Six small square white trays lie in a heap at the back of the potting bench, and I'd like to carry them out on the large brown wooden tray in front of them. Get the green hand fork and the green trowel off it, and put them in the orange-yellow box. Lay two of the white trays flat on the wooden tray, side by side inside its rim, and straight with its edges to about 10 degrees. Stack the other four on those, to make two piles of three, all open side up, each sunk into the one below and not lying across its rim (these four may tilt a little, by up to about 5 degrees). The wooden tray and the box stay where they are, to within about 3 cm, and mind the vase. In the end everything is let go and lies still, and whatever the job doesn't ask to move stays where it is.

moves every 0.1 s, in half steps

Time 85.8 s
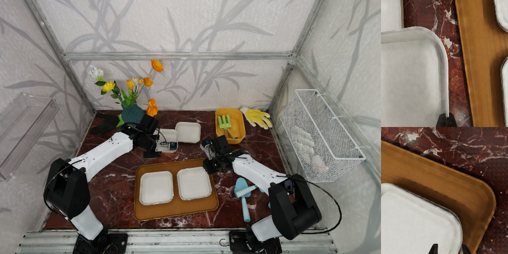C550 R524700357465587534584514553021 L466684364525593528496530405003

R477490547518470484500 L457484400486494510498
R480492540516476487500 L464484415490496508498
R479492539516474487500 L473484412490496508498
R479492539517472485500 L477488407489494509498
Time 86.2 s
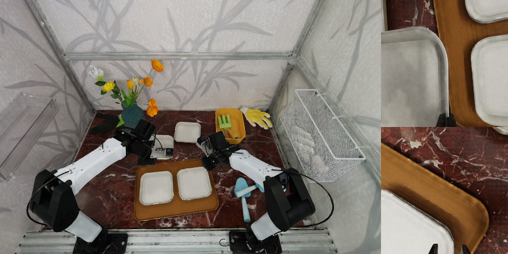C550 R522699363466587536578505562021 L462682353521594525497526404003

R475492548518470484500 L477492392485494511498
R479494539515474486500 L478492412487494508498
R480494537515474486500 L480494412487492508498
R480496537516472484500 L488500407486492510498
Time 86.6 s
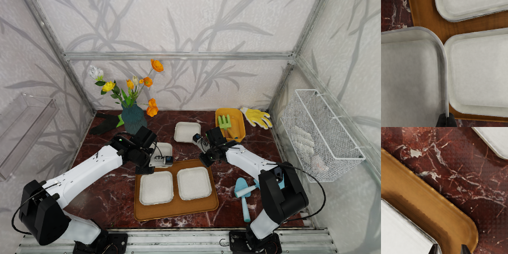C550 R520698369466586538570496571021 L462680342518596521498522402003

R476494542517470482500 L494502392485492511498
R479498534513476485500 L490500411489494509498
R479498534513474485500 L485502415489490509498
R480498537514472483500 L485508412488488511498
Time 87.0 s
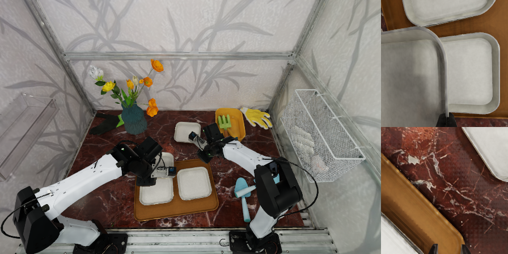C550 R517696375467586539561487579021 L465680329515598517498517401003

R476496542517470482500 L488512400485488514498
R480500533512476486500 L486510418488490511498
R477498537514472483505 L480532438499490502498
R474498545518466481505 L476556450509490494498
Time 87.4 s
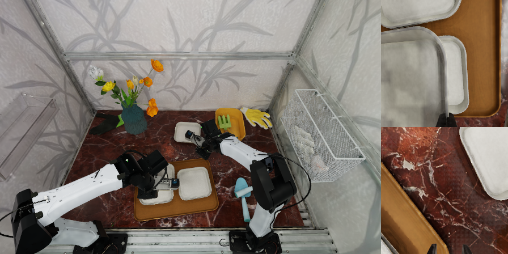C550 R515695380467585541550478584025 L466684317511599513500513401003

R475498544517470482500 L477554463513492492498
R474502545518464481500 L492544483518496488498
R472502549520460477500 L502538504521494483498
R466506557522454474500 L502530508516496487498
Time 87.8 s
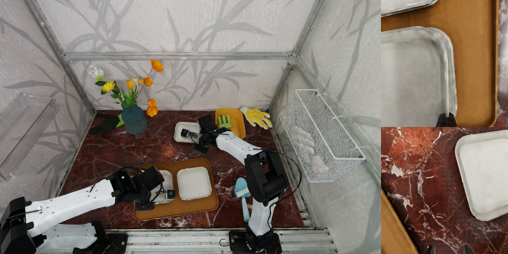C550 R511693388467584544533467588026 L463693313514597518502518402003

R467514555524452473500 L501514506511498491498
R469528549519462476500 L504496508510498492498
R470534540514472483500 L499494504508500496498
R472534537511480488500 L493496500
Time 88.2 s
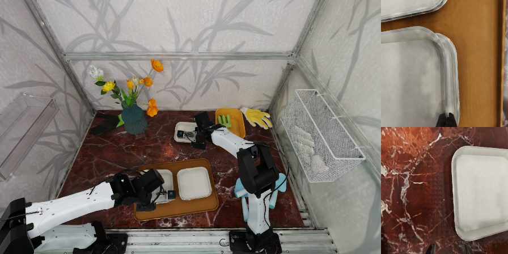C550 R507696395468584544514458590026 L465694314517596522503521402003

R473526532509486494500 L491498499
R474520531508490496500 L489500498
R475516526507494497500 L489500498
R477518523506496499500 L489500498
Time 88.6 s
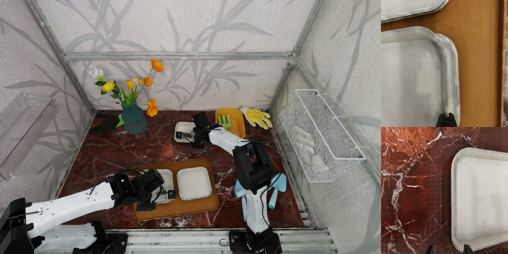C550 R506699398468584544510457590026 L465694314517596522503522402003

R479520520 L489500498
R479522520 L489500498
R479522520 L491500496
R479520520 L492500497
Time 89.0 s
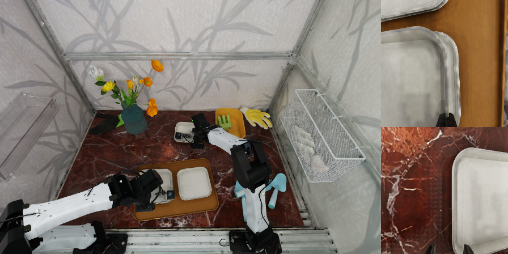C550 R505702399468584544510457590026 L464694314518596523504523403003

R480514518 L495500497
R483508515 L497502498
R484504513 L497502498
R482504512 L497502498
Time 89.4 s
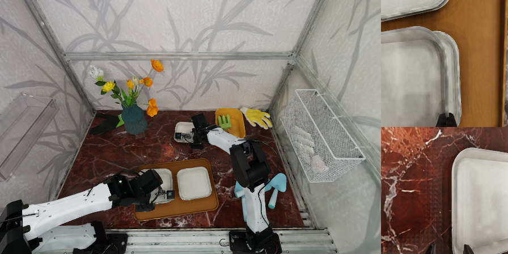C550 R505703399468584544510456589026 L464694314518596523504523403003

R483504510 L497502498
R483506510 L497502498
R485506511 L497502498
R485504511 L497502498
R485506511 L497502498
R485506511 L497502498
R485506511 L497502498
R485506511
R485506511
R487506508
R492504504
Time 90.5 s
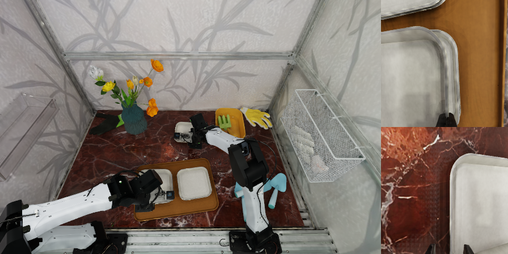C550 R503703400468583545509455589026 L464694314517596523503523403003

R498500503
R499498504
R499498504
hold
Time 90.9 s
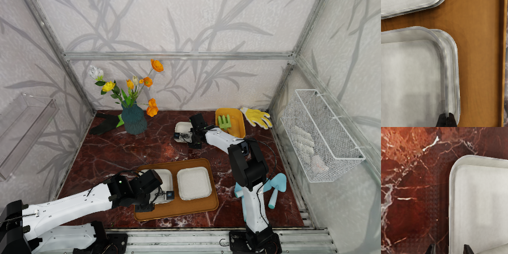C550 R502703400468583545509455589026 L464694314517596523503523403003

hold
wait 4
R497514508 L502514501501498498498
R494524515499498502500 L502528501504498498498
R491534520 L504538505508498496498
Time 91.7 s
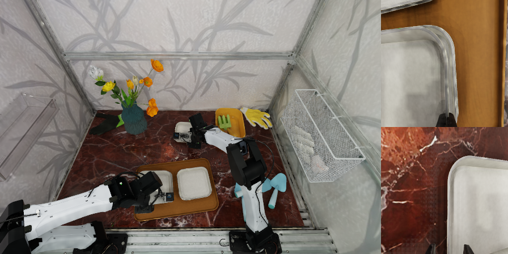C550 R502705402468583545508455589026 L462697313516596523502523403003

R489536519 L510536510510498492498
R487526515 L521528519517496485498
R487518515 L527522524521496480498
R488512514 L526522522523496477498
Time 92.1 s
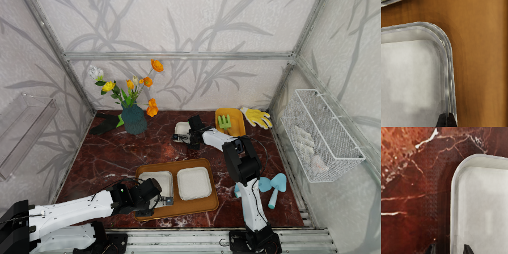C550 R500711404468584544508456589026 L463703314519594529502529404003

R489512512 L525522520522496474498
R493508507 L520520516520496477498
R493504503 L520516514517496478498
R494500501 L518508510510496485498
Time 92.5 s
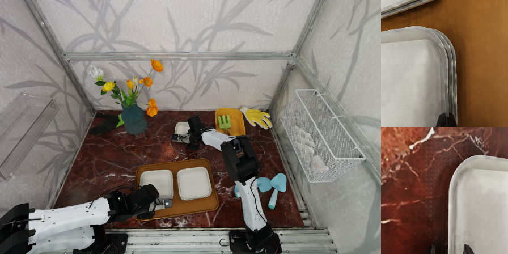C550 R500712406468583545508455589026 L464707315527588539505539408003

R494498501 L514504507505496489498
R496498499501498503474 L512502503500496493520
R496498499501498503474 L511502502499496494520
R497500498501498503490 L509504501499496494516
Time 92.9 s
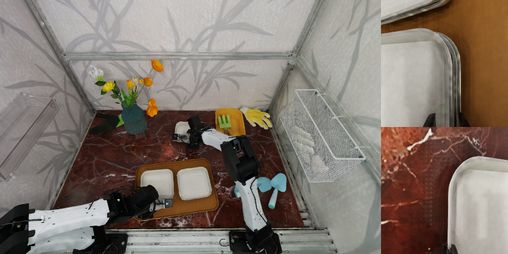C550 R500712406468583545508455589003 L465706316528586542507542409021

R497500498 L507506497496498495500
R497500498 L506506499496498495500
R497500498 L507506500496498495500
R498476496 L500482490496498495500
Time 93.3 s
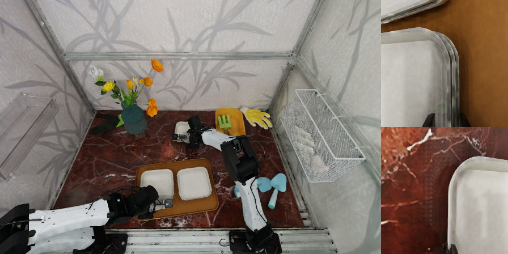C550 R500712406468583545508455589003 L465707316528586542506542409022

R499452494 L494460481496498495500
R504408483 L469436486496490495500
R510366475 L450420495495482497500
R519356457499498502498 L431432513496474499500
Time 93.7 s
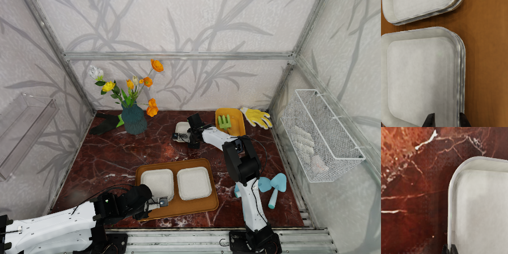C550 R501707404469585543507457590003 L461696315531584544511543410022

R527360446500496500498 L417454523492470504500
R536388433497494498498 L412472527491470506500
R532428439493494495498 L437482518491480506500
R538458427487494494498 L451476525493482503500
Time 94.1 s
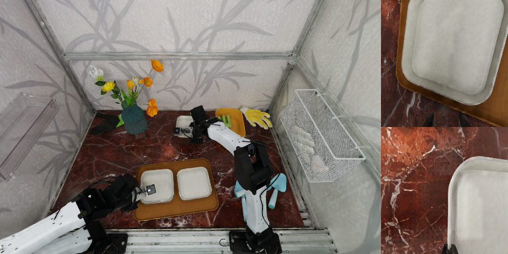C550 R504690398469584543505456590003 L448691320521585548526543413022

R544474414486492493498 L457468534493482500500
R552472402487492491498 L452458549495476497500
R542462424492494494498 L470468537497484498500
R538454429495494497498 L491474542497486498500
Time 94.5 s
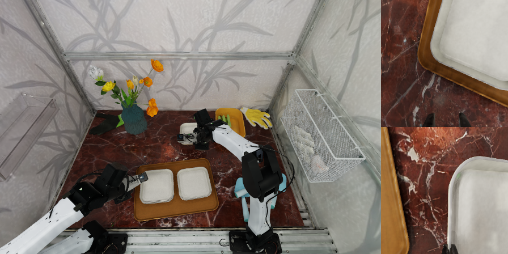C550 R509689387472588537500461592003 L440686327514585551538543418022

R539458425493494495498 L503476553495484497500
R547468406488494492498 L505468571496476495500
R539470422492494494498 L505470559499478494500
R532470418492494494498 L514474551503482492500
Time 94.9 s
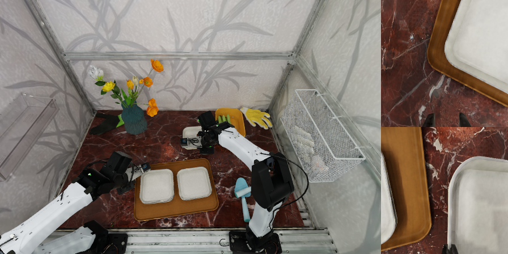C550 R514685377473590534496464593003 L440684334507588547543539419022

R526474412491494492498 L516476545506482492500
R528476395488494489498 L517474550506480492500
R523478414491494492498 L516480545506484492500
R516480412490494490498 L512484532506488492500
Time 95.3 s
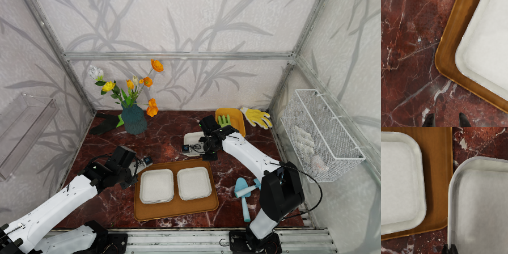C550 R516683366475592529492468594003 L441683339505588547548539422022

R514486408489496488498 L507486522506492492500
R513490393487494487498 L506486519505492493500
R515490411491498489498 L508486517505494493500
R513490414491502489498 L508486517505494493500
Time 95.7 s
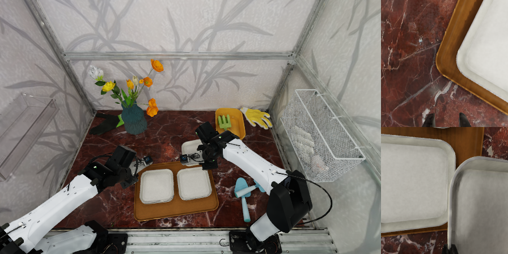C550 R514681354477594524485472595003 L441683339505588548549540422022

R505492414489502488498 L506488516505494493500
R497496398487500487498 L506488516505494493500
R505496419489502488498 L508488517505494493500
R509498419489504488498 L506488516505494493500
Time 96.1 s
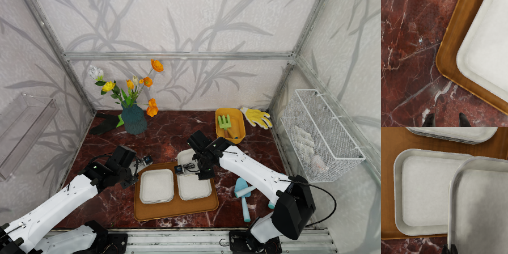C550 R510681342480596519479477595003 L441683339505588548549540422022

R509504416490506486498 L506488516505494493500
R505508407489504485498 L506488516505494493500
R508504421491504489498 L506488516505494493500
R519518447499508497498 L506488516505494493500
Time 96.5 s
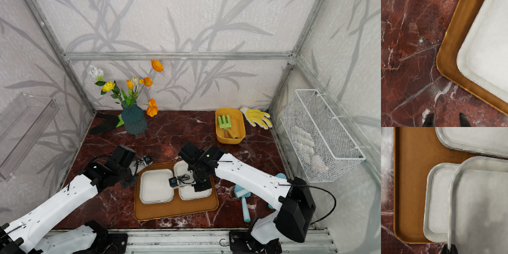C550 R506683331484598514475482595003 L442682339505587548550540423022

R524530465505510503498 L506488516503494495500
R522536471509510508498 L504492512
R508526481511506512498 L503496507
R500512493511506512498
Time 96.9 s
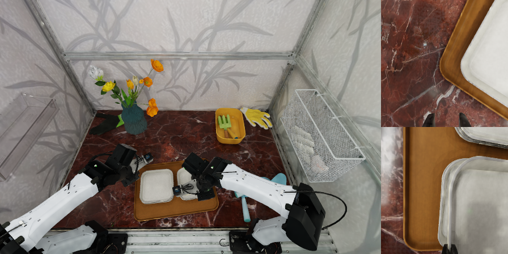C550 R510690326483597516477480595003 L442681341506587550552540424022

R500508500511506512498
R501508503510506510498
R506510499509506508498
R506510499507504507498
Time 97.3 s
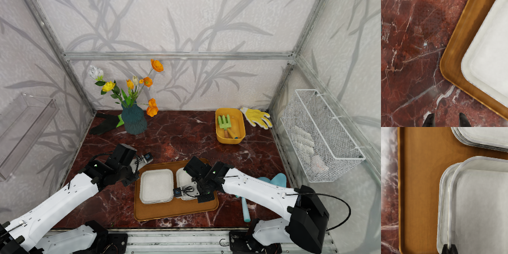C550 R509693326479596519479476595003 L442681341506587550552540424022

R506508499507504507498
R506508499507504507498
R506504499507504507498
R506498499507504505498
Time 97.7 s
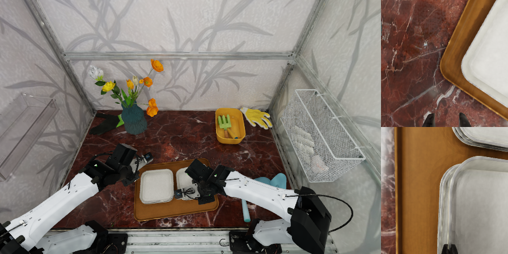C550 R509695326477595521480474594003 L442681341506587550552540425022

R506494499505504503498
R506492499503504502498
R509494497
R509494497
R509494497
R509494497
R509494497
R509494497
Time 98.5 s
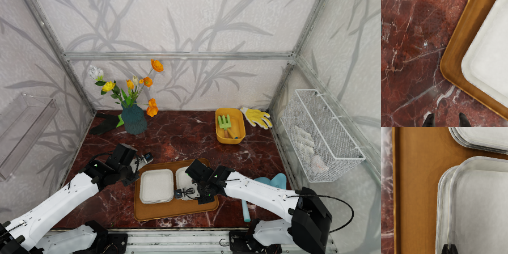C550 R509695326476595522480473594003 L442681341506587550552540425022

R509496497
R509498497
R507502497
R505502496
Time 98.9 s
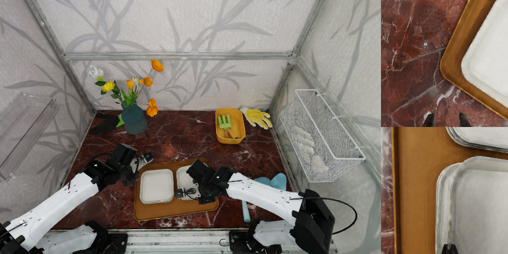C550 R509694326475594523482472594003 L442681341506587550552540425022

R505502496
R504502498
R504502498
R504502498
R504502498
R504502498
R504502498
R502502497
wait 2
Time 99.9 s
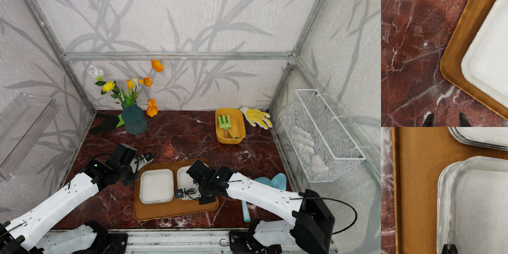C550 R510694326476594523482472594003 L442681341506587550552540425022

hold
R502514501503500502498
R502528504506500502498
R500538507508500506498
R491536513513498509498
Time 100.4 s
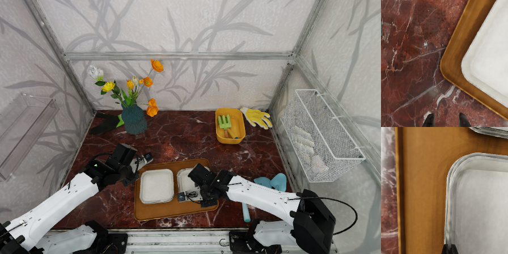C550 R512700325477595523481473594003 L442681341506587550552540425022

R479528520518498517498
R473522522519498522498
R474522521519498525498
R477524516519498525498
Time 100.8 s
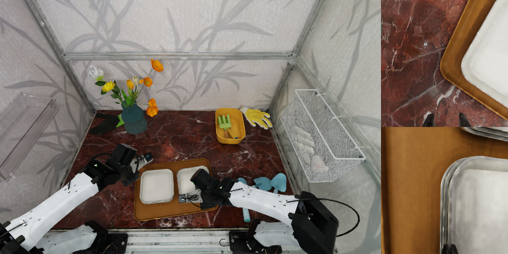C550 R511704327470590531485463592003 L442681341506587550552540425022

R479520513516498523498
R480516511514498522498
R482510509509498516498
R487504505505498511498
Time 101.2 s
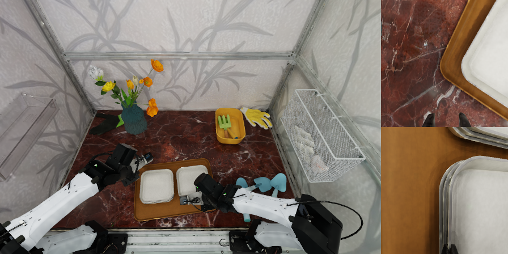C550 R509706328462585537488456589003 L442681341506587550552540425022

R489502502501498506520
R492502502499498504520
R493502500499498504515
R494504498
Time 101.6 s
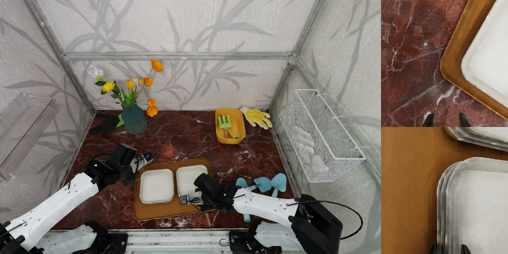C550 R509706328461584538488455589022 L442681341506587550552540425022

R493502500
R493502500
R499482494
R505466489
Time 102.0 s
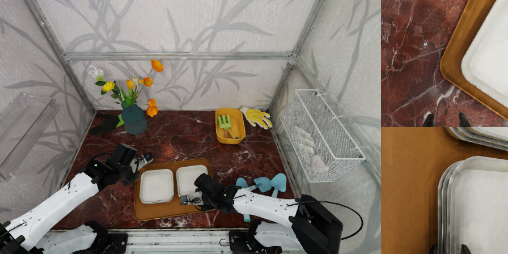C550 R509706328461584538488455589022 L442681341506587550552540425022

R514438483
R516418480
R516398480
R517394478
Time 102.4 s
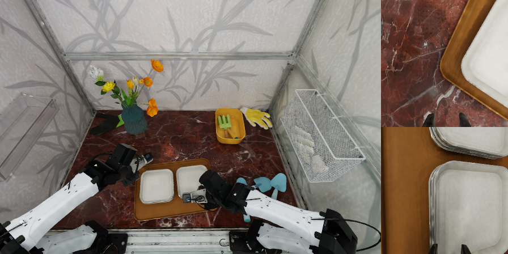C550 R511692326458581540490452587022 L442681341506587550552540425022

R526424472493498495500
R531456468491498492500
R528488473491498492500
R515498481493498493500
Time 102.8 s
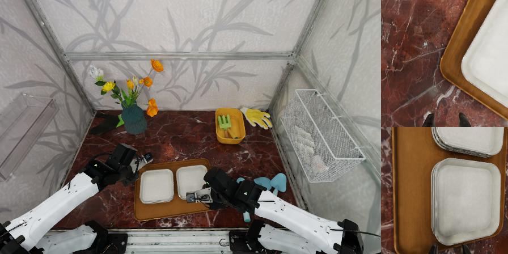C550 R516684323460583538489454588022 L442681341506587550552540425022

R503496492
R497492498
R494488501
R492488502
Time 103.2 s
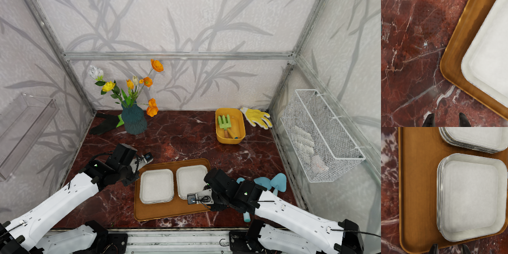C550 R517685322461584537487455589022 L442681341506587550552540425022

R491486503
R491486503
R491486503
R491486503
R491486503
R491486503
R491488503
R494492501
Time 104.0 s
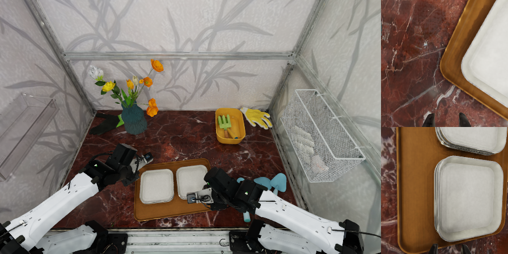C550 R516684322460584538488454588022 L442681341506587550552540425022

R496498499
hold
hold
hold
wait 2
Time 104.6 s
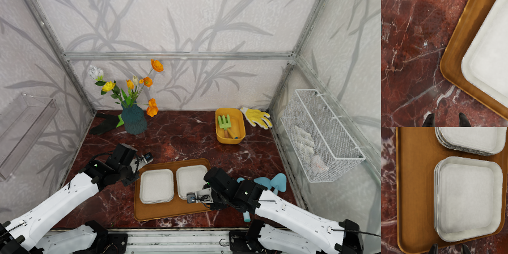C550 R516683322460584538488454588022 L442681341506587550552540425022

hold
hold
hold
hold
hold
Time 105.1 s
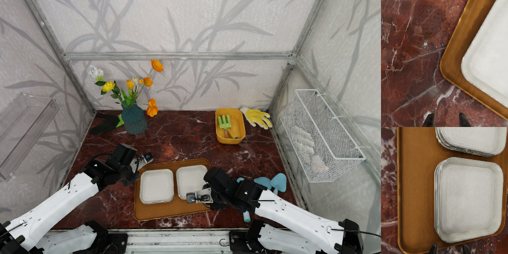C550 R515684322460584537488455588022 L442681341506587550552540425022

hold
hold
hold
hold
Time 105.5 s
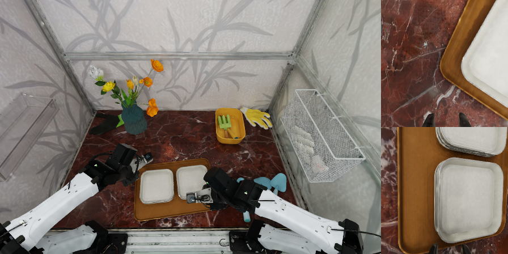C550 R515684322460584537488455588022 L442681341506587550552540425022

hold
hold
hold
hold
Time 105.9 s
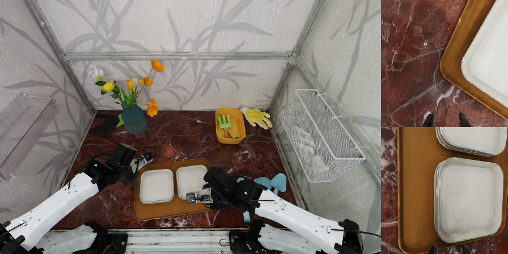C550 R515684322460584537488455588022 L442681341506587550552540425022

done
